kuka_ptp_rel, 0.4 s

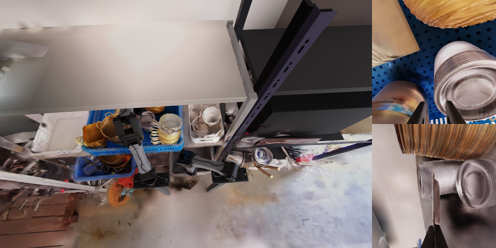R joints 64 205 94 84 56 114, 286 40 -312, 96 7 -26, -26 -3 -97, 2. L joints 11 118 107 -79 1 31, 386 306 131, -1 0 -100, -34 -94 0, 26. Camera -148 40 1003, 46 -3 -89, -6 -100 0

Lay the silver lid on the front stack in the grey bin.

R: PTP_REL {A1 -0.59, A2 2.87, A3 13.19, A4 -16.19, A5 3.97, A6 -0.36}
R: GRIP(0.0)
L: PTP_REL {A1 -0.09, A2 -0.04, A3 -1.81, A4 1.76, A5 0.00, A6 -0.07}
L: GRIP(26.0)
